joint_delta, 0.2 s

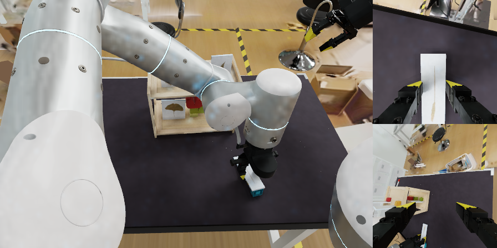R joints -113 76 -24 82 -22 28 61, 847 -413 302, 19 56 -81, 16 -83 -54, 86. L joints 140 14 -14 103 80 38 -8, 503 -194 28, -9 -2 -100, -22 98 0, 45. Camera 136 27 740, 64 -1 -77, -2 -100 0

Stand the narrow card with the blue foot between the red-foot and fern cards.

R500500500500500500500501 L496502499501501494500455
